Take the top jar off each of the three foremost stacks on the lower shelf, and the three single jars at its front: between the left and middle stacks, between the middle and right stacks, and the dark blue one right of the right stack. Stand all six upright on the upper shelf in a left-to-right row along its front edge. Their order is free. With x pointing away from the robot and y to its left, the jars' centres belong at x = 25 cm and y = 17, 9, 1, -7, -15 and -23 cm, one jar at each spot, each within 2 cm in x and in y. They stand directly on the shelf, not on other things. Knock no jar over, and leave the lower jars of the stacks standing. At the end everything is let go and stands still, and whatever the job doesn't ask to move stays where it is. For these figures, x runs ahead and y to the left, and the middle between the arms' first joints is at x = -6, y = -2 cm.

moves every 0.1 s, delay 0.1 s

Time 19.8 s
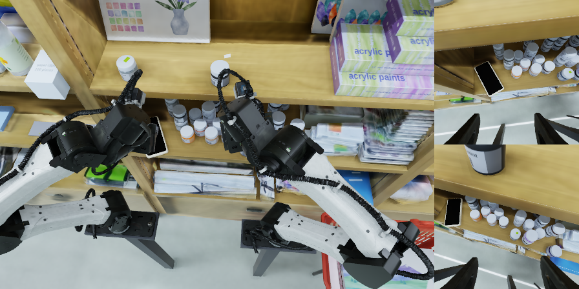C560 R510655353486562577598499518069 L451663354514569571598501479059

R511530498 L516534501499497500500
R505521498 L512526501499497501500
R503521498499498502500 L512524503500497500500
R503523498500498502500 L515525505501496499500
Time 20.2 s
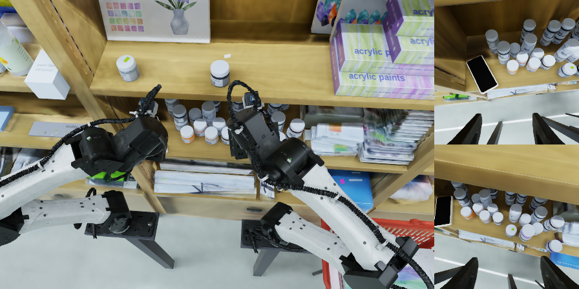C560 R515663353490563577599500513069 L456673354513571569598501480056

R506531498499498502500 L518533506500497500500
R504524498499498501500 L513525505
R503521500499497502500 L515522509501498499494
R502521501500497502500 L518523512501498499494
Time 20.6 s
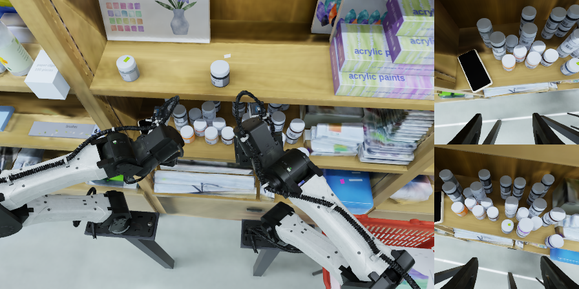C560 R519672353492564576600501509069 L461684355511573567598503481055

R505530501499498502500 L520530514
R501523500500496501500 L515522511
R501520504501496502500 L516522515
R502521508501496502500 L518520519
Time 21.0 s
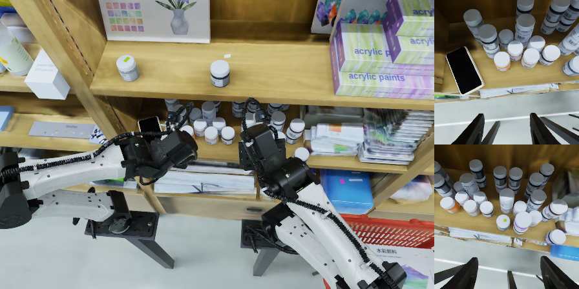C560 R522681353495566575600501506069 L467694357510574567598503481051

R506528509501497502500 L521526524
R500519507501495502500 L515521517
R498516510502494502500 L517519518500502499500
R499515514503494503500 L520520521
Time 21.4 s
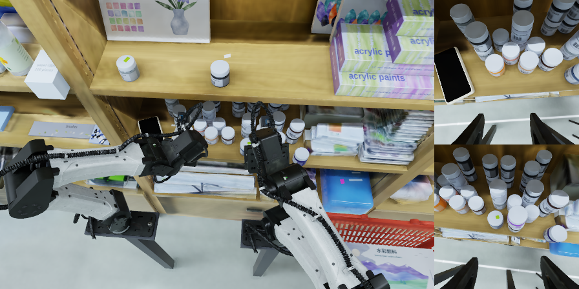C560 R526690355498567574600501503069 L472702363509573567599502484051

R504524517502496502500 L522528525
R500519513502494502500 L516523518
R496515515502493502500 L517519518
R496510516504493502500 L517516519
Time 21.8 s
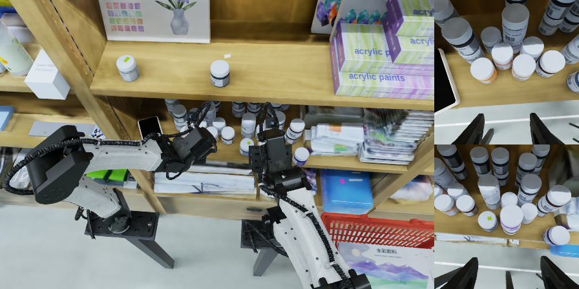C560 R530698358500568574600501500069 L478710369510574567599502483051

R497511517503494501500 L517520519
R497511514503494501500 L516516518
R496507513503494501500 L516508517
R495502510504495502500 L514500515501502498500
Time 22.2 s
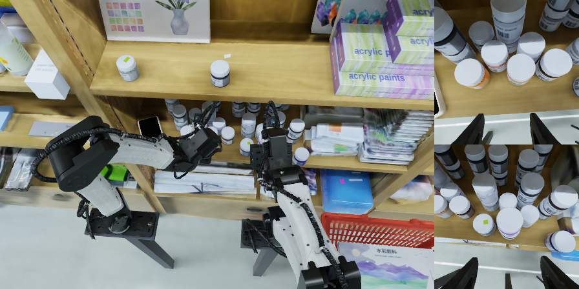C560 R532702362499568573600501500069 L481717372509574566598503483051

R495501509503495502500 L513499514
R496502507503495502500 L511501512
R497504506502495501500 L510503512
R496506505501495501500 L509504511
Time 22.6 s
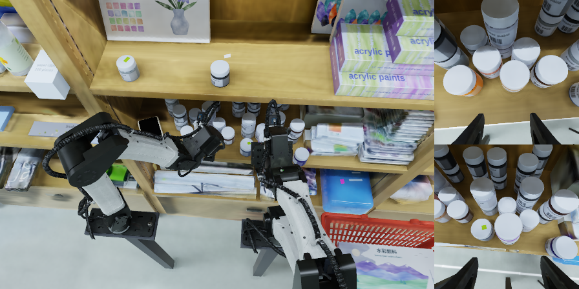C560 R532703364499566575600502500069 L484719375511573567598502482051

R495505505501495501500 L509503511
R496505505501495501500 L509503511
R496504504502496501500 L508502510
R495502503502496501500 L506501508
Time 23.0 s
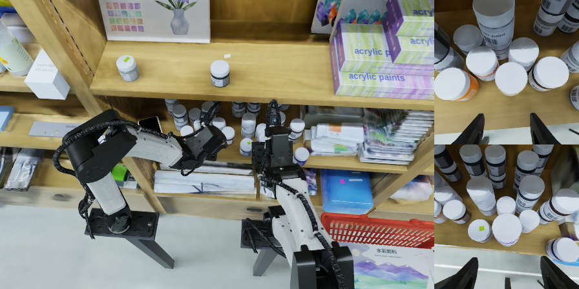C560 R533705366499567575600501500069 L485721377511573567598502482051

R494501502501495501500 L504499507
R495500501501495501500 L504499506
R495500501501495501500 L503499506
R495500501501496501500 L503499506
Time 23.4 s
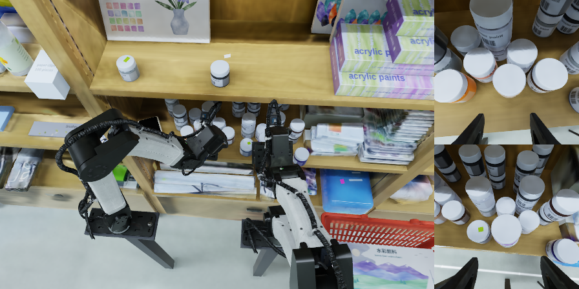C560 R533705366499566575600501500069 L486721377512573567598501482051

R495500500501496501500 L502499504
R496501500 L500501501
R498501499 L498503499
R499500500 L497503499
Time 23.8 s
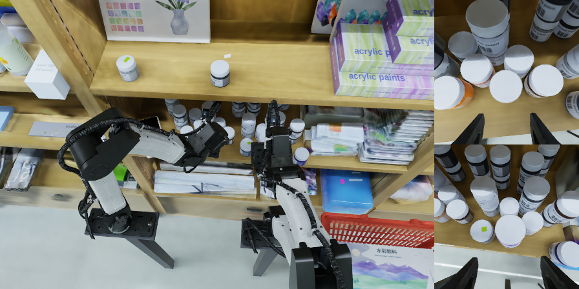C560 R532706366496566575600502503069 L488720379512573568598501481051

L497502499
L498502499
L498501499
hold
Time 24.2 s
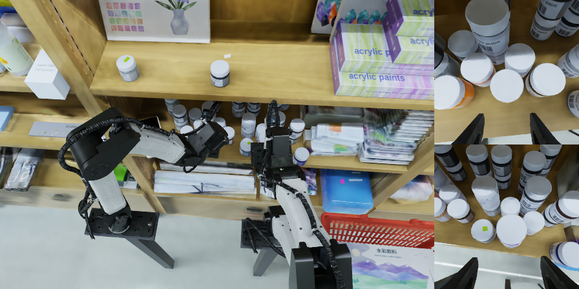C560 R532706366495566575600502504069 L487721379512573567598501481051

hold
hold
hold
hold
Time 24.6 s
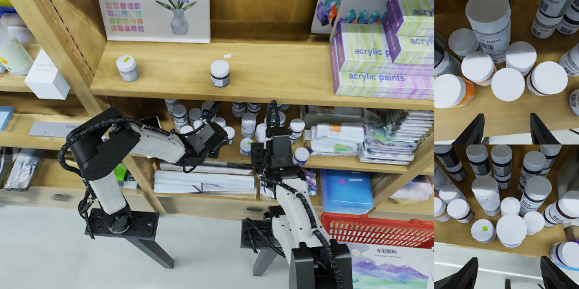C560 R532706366495566575600502504069 L487721379511574567598502481051

R500499503 L501500501
R500498506502500500500 L502501503501499499500
R500497509504500500500 L502502504
R500496511505500501500 L503503505
R500496512505500501500 L504502506502498498500
R500498511505500500500 L505500506502498497500
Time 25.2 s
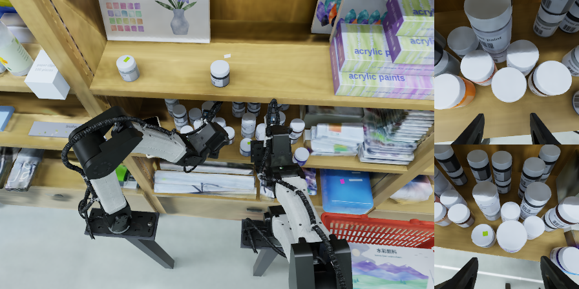C560 R532705369495564577600502504069 L487722379510574566598503482051

R500499510505500500500 L506499507503498496500
R500499507504500500500 L505498507503498496500
R500502506 L506498508503498496500
R501504505501500500500 L506499508503498496500
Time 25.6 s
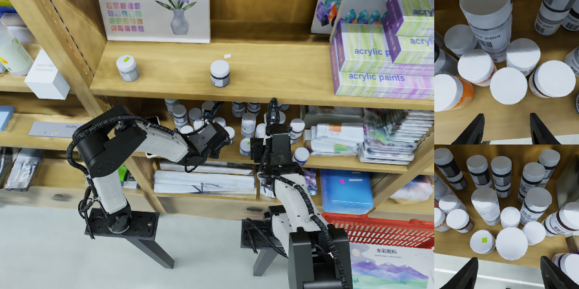C560 R531705371495562579600503504069 L487724380509575566598504482051

R501507505 L506500509503498496500
R502509504499500500500 L505501509503498496500
R501510504 L505501509503498496500
R501508504 L506500509503498496500
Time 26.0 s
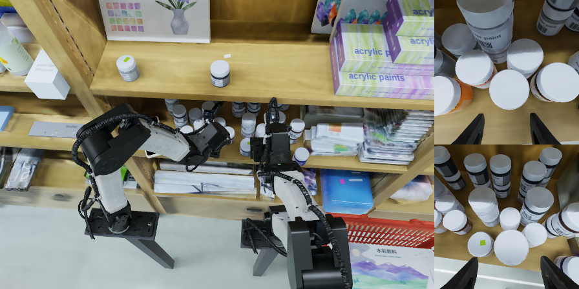C560 R532708372496562578600503503069 L487725381509575566598504483051

R500507504 L507500508503499496500
R500507504500499500500 L507500508503499496500
R501507504 L506501509503499496500
R501508504499499500500 L506501509502499497500
